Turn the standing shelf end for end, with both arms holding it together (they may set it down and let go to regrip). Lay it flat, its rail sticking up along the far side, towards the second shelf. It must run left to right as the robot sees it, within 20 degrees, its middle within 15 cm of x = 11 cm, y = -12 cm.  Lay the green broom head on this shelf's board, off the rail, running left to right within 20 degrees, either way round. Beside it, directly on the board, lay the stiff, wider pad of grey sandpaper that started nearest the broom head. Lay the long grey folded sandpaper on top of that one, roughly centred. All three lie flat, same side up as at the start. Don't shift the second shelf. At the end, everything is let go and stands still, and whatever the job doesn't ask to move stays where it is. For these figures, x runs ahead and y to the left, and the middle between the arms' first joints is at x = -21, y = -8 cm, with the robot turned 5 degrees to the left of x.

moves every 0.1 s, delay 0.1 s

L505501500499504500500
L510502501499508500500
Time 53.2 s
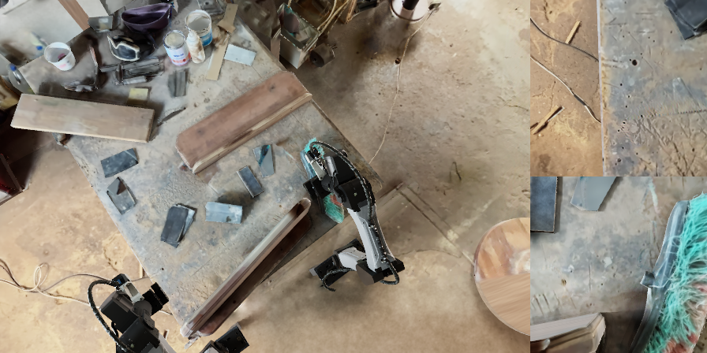C573 R541775336470587539581502558093 L407779244476590536582498558093

R494504501 L524506501497518499500
R488509502499500499500 L538508501496526498500
R473522506498501498500 L551509501495535498500
R460532509496503497500 L558509501495540497500
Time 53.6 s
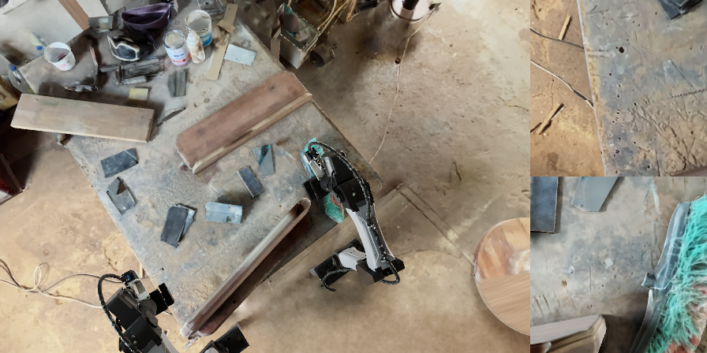C573 R539777336470587539581501559093 L413782245483592535590500544093

R448543513495505497493 L560511500494543497500
R444547517496507497493 L560514500494544497500
R442548519497508497494 L560516499494544498500
R442548520499509498500 L560517498494544499500
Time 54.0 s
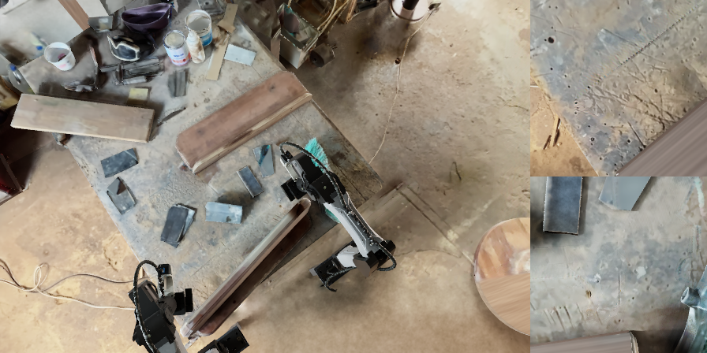C573 R522791337474592531579502561086 L431786246500595532600499503093

R442549520499509498495 L559518498494543501500
R443551519499508498500 L557519497495543501500
R447549517499508499500 L551519497495539502500
R450543517499507499500 L545517498496536503500
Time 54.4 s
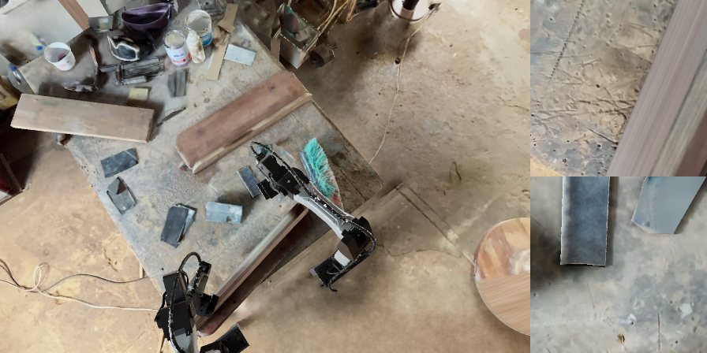C573 R504809341481594527581500558081 L450793246512597521590498457093

R461527515501506501500 L532512500498527503500
R470515513502505502500 L522509500499520503500
R485504508503504502500 L510506501499511502500
R492498506503503501500 L504503500500505501500
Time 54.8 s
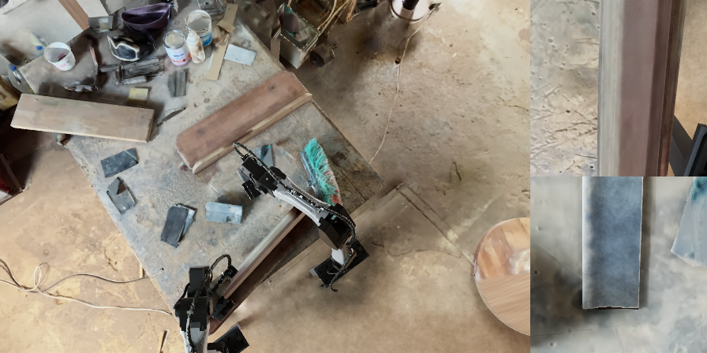C573 R492821344483595525583501555081 L461797246515598514575498433093

R496497504502503500500 L501502500
R497497503
R497498502
R498500501
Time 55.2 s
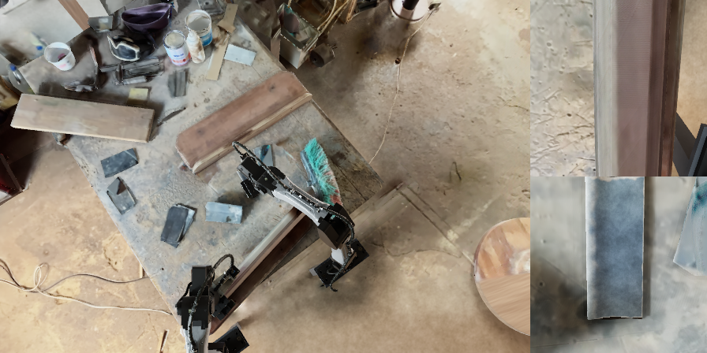C573 R491820345482595527584501554081 L462798246514598514573499432093

hold
R501502500
R502501500
hold
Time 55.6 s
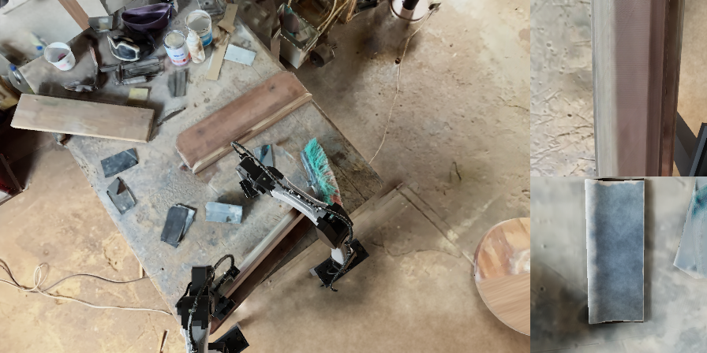C573 R490820345483595528585500553081 L462798246514598513573499431093

hold
hold
hold
hold
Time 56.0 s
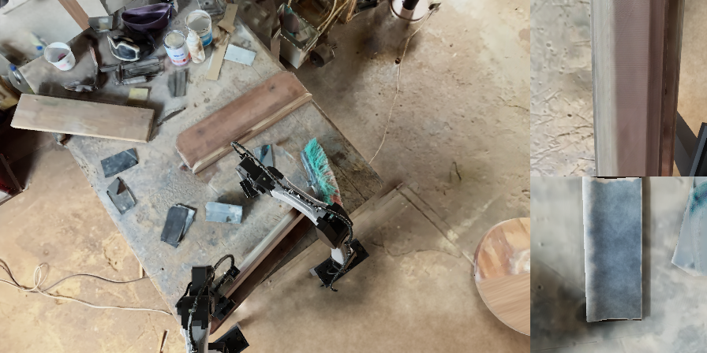C573 R491820345483595527585500553081 L462798246514598514572499431093

hold
R498507503
R495514506
R490531514
R485546520
R483556523
R483560524
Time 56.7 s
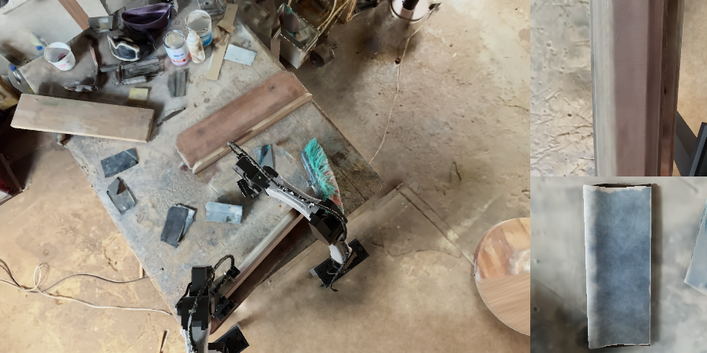C573 R488827347484595527585499553081 L462798246514598514572499431093

R487550522
R490540519502499503500
R493526513502498503500
R496519508502498503500
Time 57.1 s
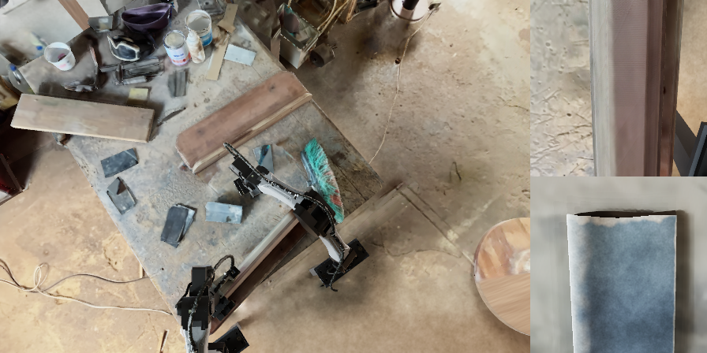C573 R483845354485595526585499552081 L462798246514598513572499431093

R498516504
R501517502
R502518501
R503519500
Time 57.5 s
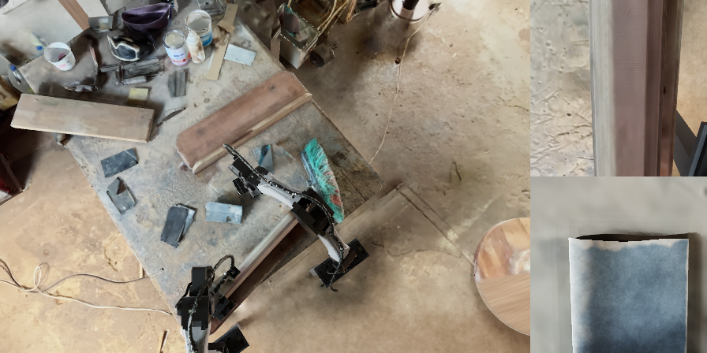C573 R482848355483594528585499553081 L462798246514598513572499431093

R504515500
R504511500
R504508500
R504508500
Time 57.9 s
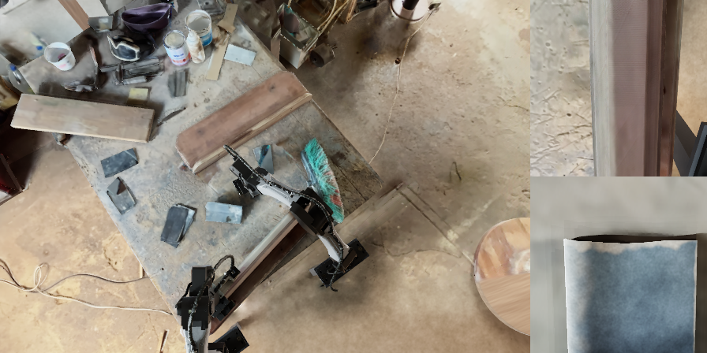C573 R482850355483594529585499553081 L462798246514598513572499431093

R504508500
R504509499
R504509499498499500460
R504508499498499500460
R502506499499499500466
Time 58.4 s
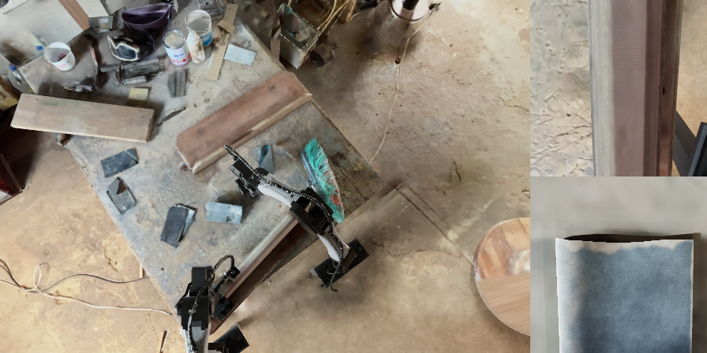C573 R482851355482594528585500553056 L462798246515598513572499431093

R503506498499500499478
R503503497499500499478
R503500497498500499478
R504491496
